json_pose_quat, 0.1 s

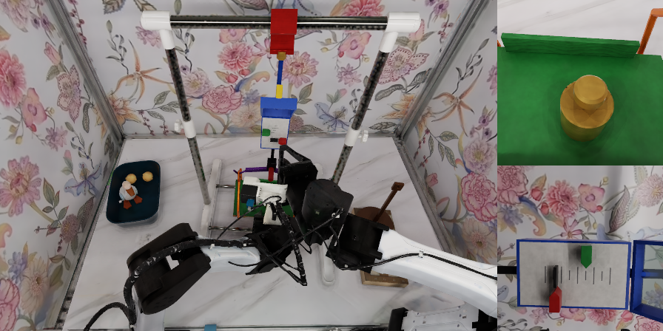R 295 -20 398, 97 25 -1, 1 1 100, 41. L 326 -10 100, 89 -4 -46, -6 -100 -3, 59. Camera -129 59 887, 64 0 -77, -1 -100 0
{"right": {"position": [0.295, -0.020, 0.398], "rotation": [0.433, 0.435, 0.563, 0.553], "gripper": 0.041}, "left": {"position": [0.326, -0.010, 0.100], "rotation": [0.003, 0.853, -0.034, 0.520], "gripper": 0.059}}

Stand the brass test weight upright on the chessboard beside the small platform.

{"right": {"gripper": 0.040}, "left": {"position": [0.352, -0.017, 0.098], "rotation": [0.009, 0.851, -0.030, 0.524], "gripper": 0.060}}
